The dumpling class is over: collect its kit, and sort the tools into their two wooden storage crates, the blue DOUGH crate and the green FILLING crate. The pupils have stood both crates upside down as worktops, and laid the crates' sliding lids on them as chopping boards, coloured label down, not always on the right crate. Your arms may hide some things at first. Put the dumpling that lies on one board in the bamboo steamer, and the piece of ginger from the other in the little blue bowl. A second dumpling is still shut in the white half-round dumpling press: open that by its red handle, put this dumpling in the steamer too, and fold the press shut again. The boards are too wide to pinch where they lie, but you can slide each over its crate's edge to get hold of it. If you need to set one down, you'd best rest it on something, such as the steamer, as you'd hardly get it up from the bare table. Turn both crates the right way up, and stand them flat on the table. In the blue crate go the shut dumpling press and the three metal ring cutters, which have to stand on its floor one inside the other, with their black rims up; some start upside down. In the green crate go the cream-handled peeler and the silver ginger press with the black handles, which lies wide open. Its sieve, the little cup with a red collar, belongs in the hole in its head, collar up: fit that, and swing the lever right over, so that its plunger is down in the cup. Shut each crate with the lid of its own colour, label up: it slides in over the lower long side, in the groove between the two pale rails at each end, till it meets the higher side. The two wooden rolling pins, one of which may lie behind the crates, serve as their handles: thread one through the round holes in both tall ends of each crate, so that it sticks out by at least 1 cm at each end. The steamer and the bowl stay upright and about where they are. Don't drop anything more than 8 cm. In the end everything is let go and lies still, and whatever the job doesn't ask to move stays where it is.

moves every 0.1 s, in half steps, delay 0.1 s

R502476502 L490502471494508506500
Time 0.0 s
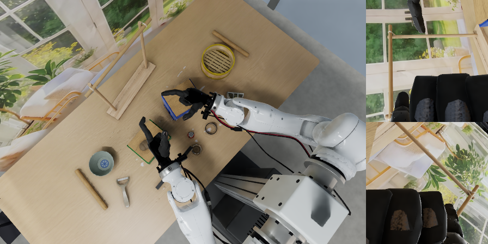C579 R495731309423502436564499423095e630719286 L485710290530460586430553549093e532718158

R506450502 L480502443487514511500
R506456502 L481496455489508511500
R514472505502498498500 L485494455491510511500
R521480509500496494500 L484498441487516513500
R525474514500496494500 L474498432485514515500
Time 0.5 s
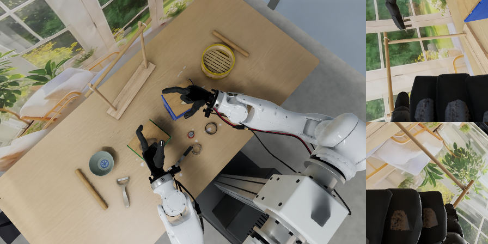C579 R498723310424504435565498424095e634718288 L481711277544473586432552551093e525711147

R537480518501494492500 L476496434485516513500
R549488523503494490500 L476498432485516515500
R552492527503494488500 L474498434485516515500
R558492526503492486495 L478500436485516513495
R564492532503490486495 L474502436485514515495
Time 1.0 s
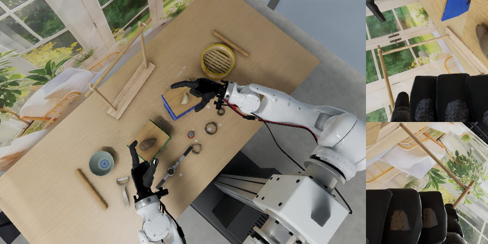C579 R510721316429511430569491428093e643712294 L476710261559489580434550556090e518699134

R566492532503490486500 L470508434483512513500
R543494523503496490500 L479506457488508507500
R545494521503494490500 L479506457489508509500
R559494524501490486500 L478506442487512511500
R566494536505492484500 L470508434483512513500
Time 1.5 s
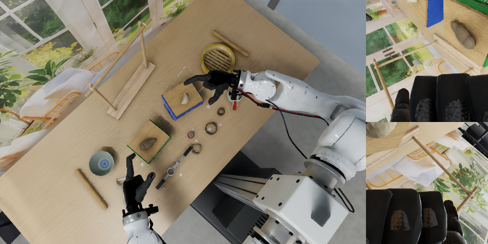C579 R524719322437519425573484434090e653702299 L471711248568504573435550558088e516689128

R543494523505494490500 L477506454489508509500
R545496521503494490500 L477504454489508509500
R558494526501492486500 L478506442485512511500
R566494534503492484500 L470504436483514513500
R545496525503494490500 L477504456489508509500
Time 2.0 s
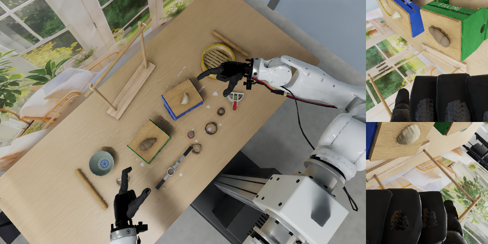C579 R538718328445527421576477439090e661692303 L467712234575519563437550560088e515683125

R545498525503494490496 L477504456489508509500
R558498528501492486500 L478506442485512511500
R568496536503492484500 L470504434485512513500
R544498527503496490500 L479502457490508507500
R544496527503496490500 L477504456489508509495
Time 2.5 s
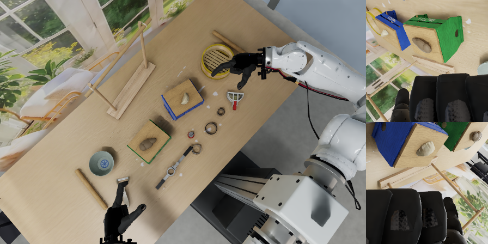C579 R552717335454534418577469444086e666684304 L462713221579533552439551561086e513679123

R558496528501492486500 L478504442487512511495
R566494538503492484500 L470504434485512513500
R542496527503496490500 L479502457489508509500
R543496525501496490500 L479502457489508509500
R558496526501490486500 L478504442485512511500
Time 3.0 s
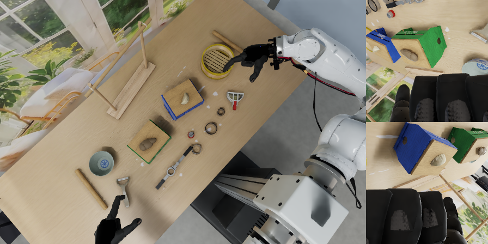C579 R563716340463539415577461449086e668680304 L458713210580544540441551562083e512677123

R568494538503492484500 L472502434485512513500
R542494527503496490500 L481502457492508507500
R543494525503496490495 L480502461492506507500
R554496525501492488495 L481502455487510509500
R556494532501494488500 L479502455487510509500
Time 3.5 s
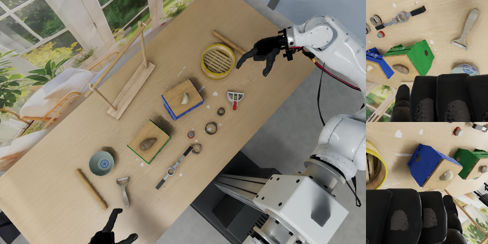C579 R579715347475544413575453455081e668677306 L453714197579555526443552563083e510675123

R544496527501494490500 L484502463492508507500
R535496520503496492500 L491502479
R531498516503496492500 L495500492
R525498514500496494500 L496500496
R519498511 L498500496
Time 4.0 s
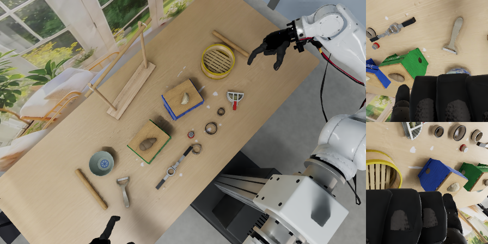C579 R587714351482546413574448457081e668674308 L452714193578558522443552563083e509674123

R515498509500498496500 L498502498
R513498509
R513498509500498496500
R516498507
R514498507502498496500
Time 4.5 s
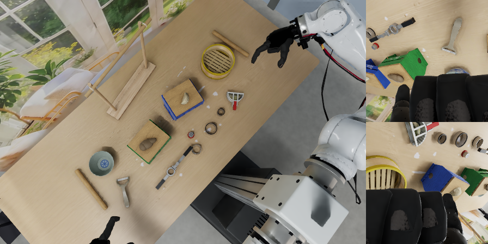C579 R590714353484546413573446458081e668673309 L451714193578558522443553563083e509674123

R508498504
hold
hold
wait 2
R477502483504494504492
R454504465509486509492
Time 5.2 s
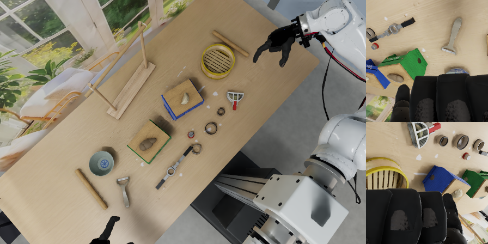C579 R590714353486548413574447458077e668673309 L451714193578558522443553563083e509674123

R441506454511482513489
R439506454511482513491
R443508454511482511500
R441508458511484511492
R436510460511484511492
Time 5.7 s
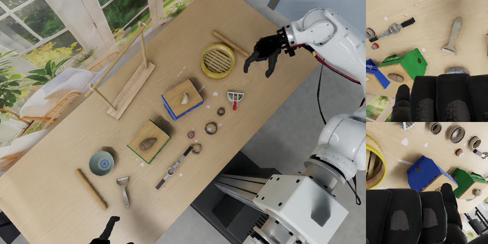C579 R575716343492556418584459464059e666674310 L451714193578558522443553563083e509674123

R436512460511484511500
R436514462511484511494
R434518466511486509493
R436520466511488509500
R436522470509490509495
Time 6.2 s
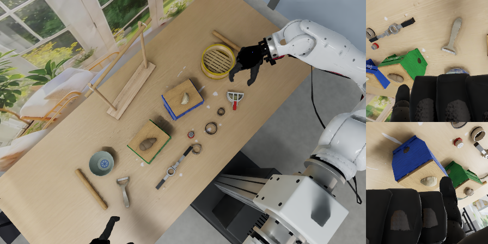C579 R558720335496565424591471470049e662673316 L451714193578558522443553563083e509674123

R436524474509490509495
R437526478511490509500
R435526480509492509500
R429524483509496511500
R429524487509496511500
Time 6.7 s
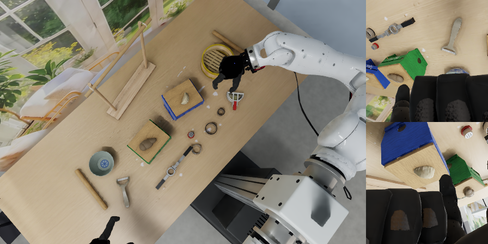C579 R542727330495572431595481474044e653679320 L451714193578558522443553563083e509674123

R431528490509496509495
R432530494509498509495
R432530494507498508500
R432530494507498508500
R436528494507498508500
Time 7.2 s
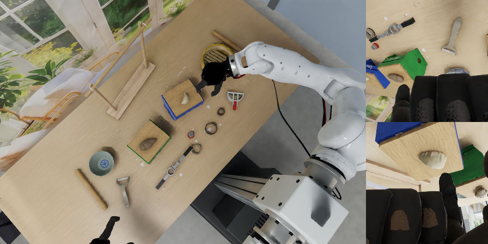C579 R525735329492578438596491475039e641694319 L451714193578558522443553563083e509674123

R446524495505498508500
R458518495506500506500
R466516496504500504500
R472512496504498504500
R476510496
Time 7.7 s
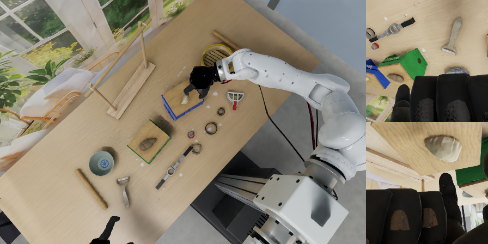C579 R515740329488581443597497475039e632701317 L451714193578558522443553563083e509674123

R480508497
R482506497502500502500
R484506497
R484506497502500502500
R486506499
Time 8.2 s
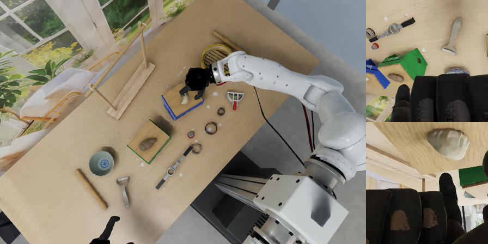C579 R511742328487582444597498475039e629703316 L451714193578558522443553563083e509674123

R488504497502500502500
R492502497
R496500498
hold
hold
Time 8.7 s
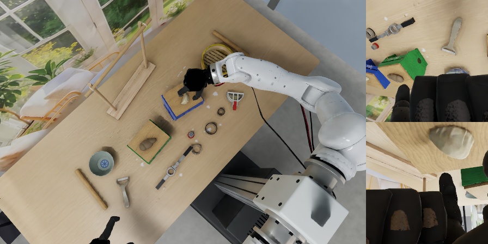C579 R509742328486582445597499475039e627704316 L451714193578558522443553563083e509674123

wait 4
R492506497
R484512495498498502500
R488522493
R494532494
R499536492
R501538490
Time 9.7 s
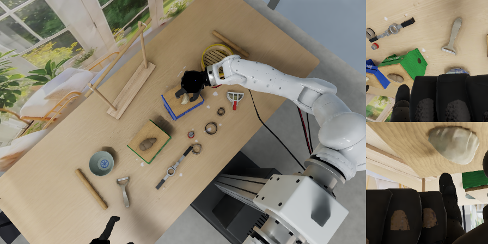C579 R506749327486582444597501476039e625705315 L451714193578558522443553563083e509674123

R502524494500500498495
R502510496500500498495
R500502498500500500493
R500500498500500500493
R500500498500500500493
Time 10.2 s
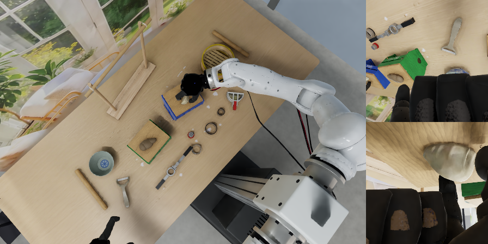C579 R507751326486582444597500476027e624706314 L451714193578558522443553563083e509674123

R500500498500500500493
R500500500500500500493
R500500500500500500493
R500500500500500500495
R500500500500500500495
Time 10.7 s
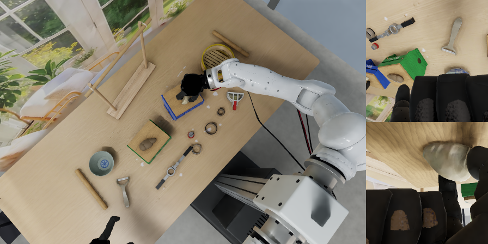C579 R507751326486582444597500476021e624706314 L451714193578558522443553563083e509674123

R500486500500500500507
R500470500
R500460502
R500458504
R500474504
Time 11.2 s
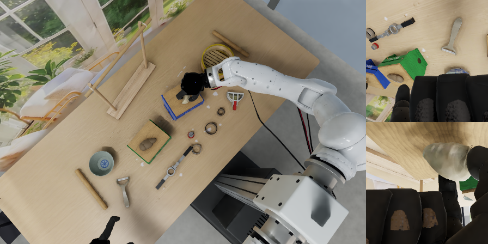C579 R507745325487582444597499476021e625705315 L451714193578558522443553563083e509674123

R498488504
R500498504
R500498502
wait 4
R519500523500512500500
R537500546500522500500
R549506555500526498500
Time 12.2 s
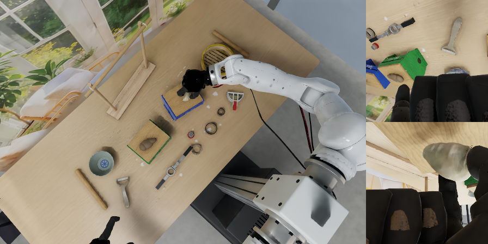C579 R510743331482582446595500468021e629704315 L451714193578558522443553563083e509674123

R547506553500526498500
R541506545500524500500
R541506545500524500500
R545510549500524498500
R543510547500522498500
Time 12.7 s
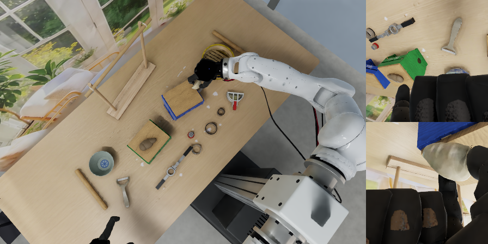C579 R521745344470582451585499447021e639701313 L451714193578558522443553563083e509674123

R541514545500524500500
R543518549498526500500
R543520545498524498500
R543524547500524498500
R545530549500524498500
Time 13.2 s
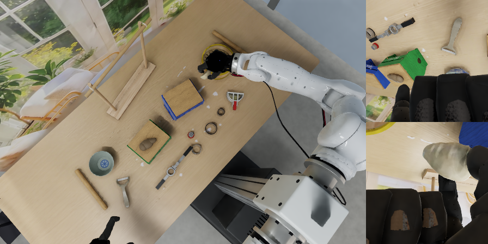C579 R531748356460582459571499430021e646700311 L451714193578558522443553563083e509674123

R545532549498524498500
R545532549498524500500
R545536549498526500500
R543538545498524498500
R541536545498524498500
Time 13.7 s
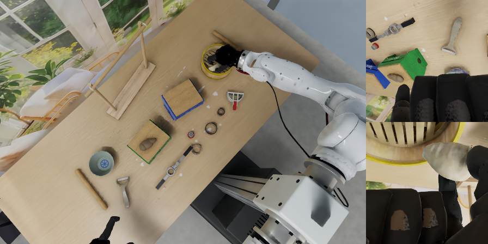C579 R542756369453582468555498416021e648700308 L451714193578558522443553563083e509674123

R539534545500524500500
R526524528500514500500
R517524515498508498500
R515526515498508500500
R511534511
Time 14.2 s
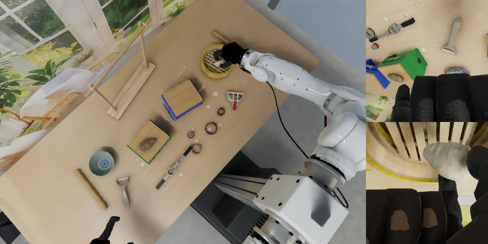C579 R548762376449582474543498410021e647702306 L451714193578558522443553563083e509674123

R506536502
R500530498
R500518498
R500516498
R500518498
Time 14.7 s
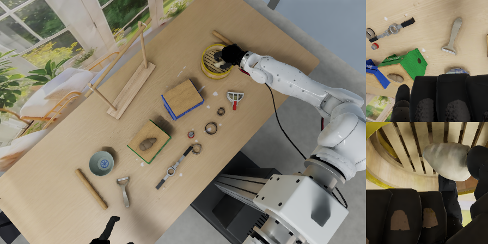C579 R548767377448582474542498409021e646704305 L451714193578558522443553563083e509674123

R500520498
R502518498
R502518498
R500516498
R500510498
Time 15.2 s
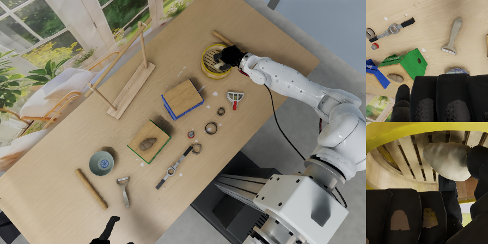C579 R548771377448582474542498409021e644705305 L451714193578558522443553563083e509674123

R500506498
R500504498
R500504498
R500504498
R500504496
R500504498
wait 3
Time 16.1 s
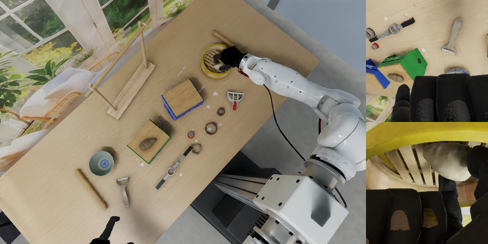C579 R548771376449582474543498410021e644705305 L451714193578558522443553563083e509674123

hold
R500500500500500500514 L504510526504500502495
R500500500500500500511 L507520555508500506495
L511514545506502504500
R500488500 L515514547508502506500
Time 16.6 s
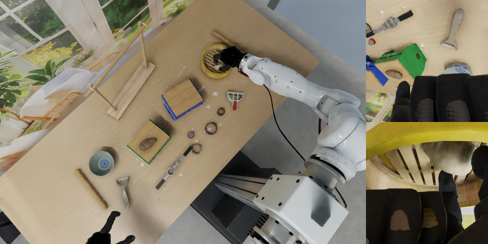C579 R548771376449582474543498410026e644705305 L452717200577559524441549564078e509675124

R500474500 L512520561509502509500
R500466502 L518522571509504509500
R500478502 L513514545506504504500
R500478500 L515512547506504504494
R502472500 L512518563509502509494
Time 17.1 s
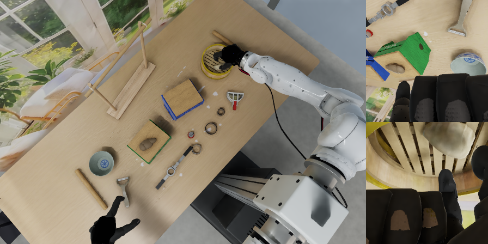C579 R548766376449582473543497410026e646704305 L453721212572563529438541567074e508677125

R500462502 L517522573509504511500
R500474500 L515514547506504506500
R500488500 L515512549508504504500
L512518563509502509500
L518524571509504509500
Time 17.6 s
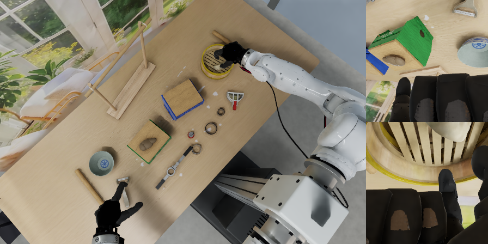C579 R548761376449582474543498410026e648702306 L455727227567566533436531570071e504679128

L515514549506504504500
L515514549506502506492
L512518563509502511492
L519520573511504509500
L515512549508502504500
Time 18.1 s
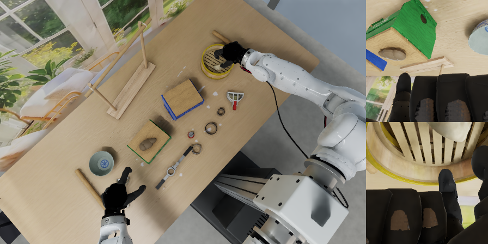C579 R548761376449582474543498410026e648702306 L457732241563569536435521573064e501683133

L511512549508502504500
L510518561509502509500
L512524571510500507500
L507516547506500504500
L507514547508500504493
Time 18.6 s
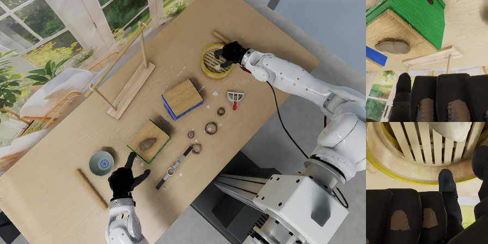C579 R548761376449582474543498410026e648702306 L460736255559570540435513575064e500693140

L504518556510500507493
L510522561510502507500
L505516548508500506500
L506512538506500504500
L504510530
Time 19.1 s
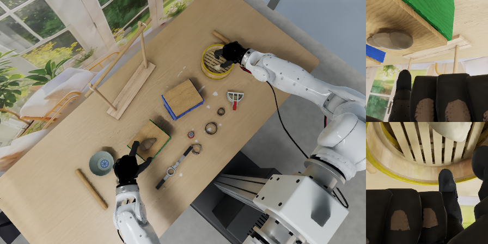C579 R548761376449582474543498410026e648702306 L461740267555571544435503576056e500700148

L502510526504500502500
L501508522
L503506518
L501504516502500502500
L501506514
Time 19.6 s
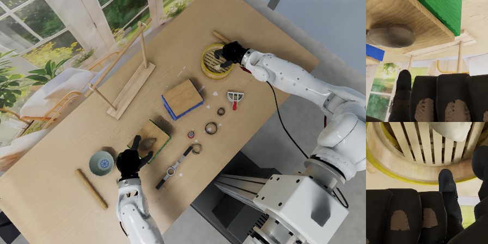C579 R548761376449582474543498410026e648702306 L462742272554571545435500576056e501704152

L503506516504500502500
L501506516
L501504508
hold
hold
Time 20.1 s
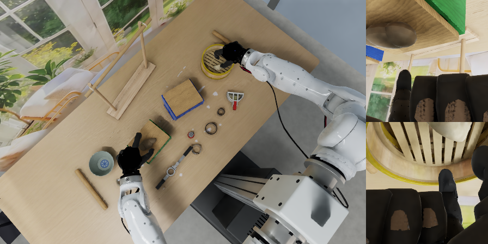C579 R548761376449582474543498410026e648702306 L462743274553571546435499576056e501705154

hold
L500510504
L501522508
L507538508
L510542507
L508530504
L502512502500500498461
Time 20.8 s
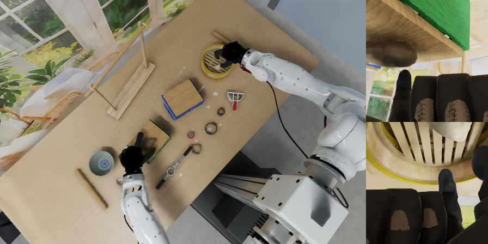C579 R548761376449582474543498410026e648702306 L463750276553571547435499576056e502707156

L500500502500500498461
L500502500498500500484
L500502500498500500484
L500502500500500500484
L500488498
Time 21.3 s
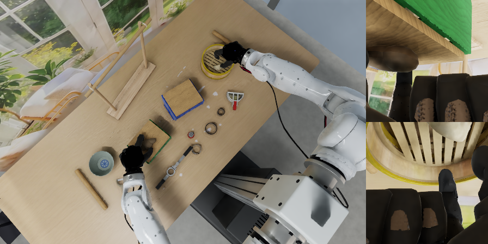C579 R548761376449582474543498410026e648702306 L463750276553571547435499576035e502707156

L500474498
L502460500
L504450504
L504466504
L502482504
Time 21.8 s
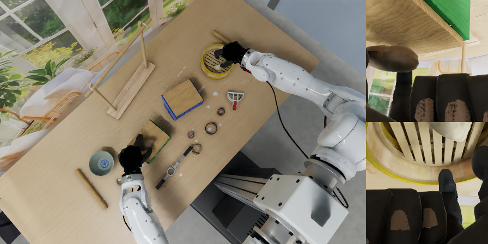C579 R548761376449582474543498410026e648702306 L463744275553571547435499576035e501706155

L502492502
L502492502
L502492502
L502492502
L502492502
L502494502
hold
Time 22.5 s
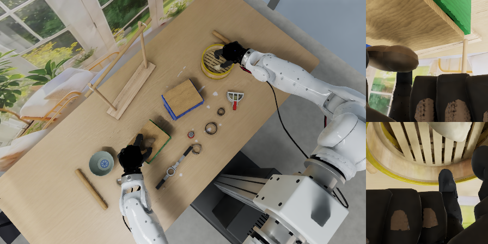C579 R548761376449582474543498410026e649701306 L463743276553571547435499576035e501705154

hold
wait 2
R519482487508492497500 L477496485502492496490
R538462472518484493500 L454492469504482492490
R527472478514488495500 L462498474500486494490
R526478476510488495500 L460506473500486496490
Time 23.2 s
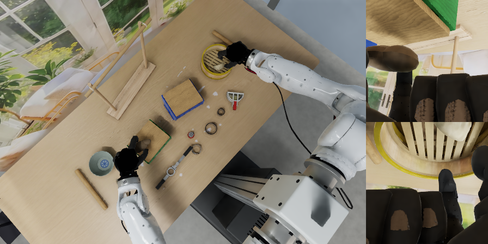C579 R553756373453585477549504413026e655695305 L458741272552568552430499571035e501705153

R536472474514482493500 L444508466500482496490
R540468472518480493500 L432510460500478496490
R540476468516482493500 L432514464500482500490
R542482467516482493500 L430522466498484504490
R542482469516482493500 L428526467496484504490
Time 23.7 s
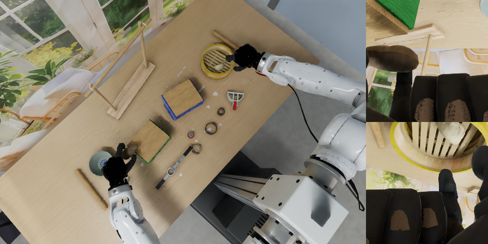C579 R562749366461591484562513423026e665684304 L443742265544567560420499561035e501704152

R542488469516482493500 L430528471496484504490
R542494469516482493500 L428532473496486504490
R542498469517484491500 L431534476496486502490
R542502471517484491500 L433540478496486496490
R542506469516482493500 L437546480499486490490
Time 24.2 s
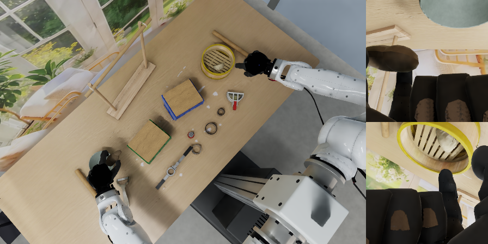C579 R572747359469595493575520436026e673675298 L426748260536569563414498551035e498704156

R544510471516484493500 L439546482499484488490
R548522467518482493500 L441548482501484486490
R552530463521478491500 L445548484501484484490
R544526475512486493500 L461538487499488486490
R542532477512488493500 L476532492499494490490
